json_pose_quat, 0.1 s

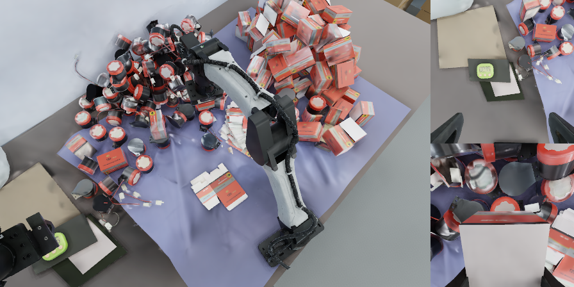R 486 -229 118, 19 -6 -98, -24 -97 1, 52. L 278 279 299, 46 1 -89, 0 -100 -2, 94. Camera 54 0 800, 37 -23 -90, -53 -85 0
{"right": {"position": [0.486, -0.229, 0.118], "rotation": [0.016, 0.988, -0.121, 0.099], "gripper": 0.052}, "left": {"position": [0.278, 0.279, 0.299], "rotation": [0.007, -0.972, 0.002, -0.236], "gripper": 0.094}}

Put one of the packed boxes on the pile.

{"right": {"position": [0.486, -0.229, 0.120], "rotation": [0.016, 0.988, -0.121, 0.098], "gripper": 0.046}}
